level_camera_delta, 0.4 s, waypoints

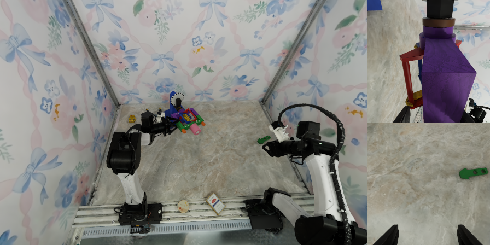R 425 644 369, -17 82 54, 96 0 29, 63. L -35 705 551, 88 18 43, 14 -98 12, 48. Camera 859, 1 78 62, 100 -1 0

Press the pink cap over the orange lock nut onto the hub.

R500500500500500500501 L472489509506491502501
